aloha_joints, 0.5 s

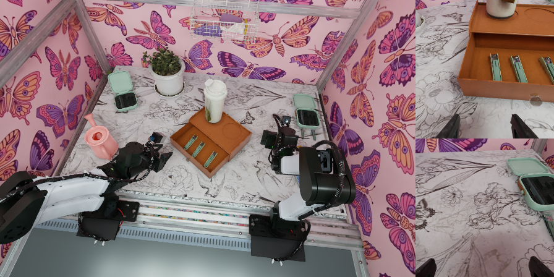R joints 2 88 20 39 10 2, 371 -319 69, 87 -14 -48, -14 -99 5, 91. L joints -38 54 5 21 -4 -1, 232 139 81, 74 -49 -46, -55 -83 0, 50. Camera -174 -49 851, 53 3 -85, 10 -99 3
[-0.660, 0.934, 0.082, 0.374, -0.067, -0.025, 0.55, 0.039, 1.530, 0.355, 0.684, 0.174, 0.041, 1.00]

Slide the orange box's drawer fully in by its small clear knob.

[-1.045, 1.209, 0.112, 0.531, -0.325, -0.184, 0.50, 0.039, 1.530, 0.355, 0.684, 0.174, 0.041, 1.00]
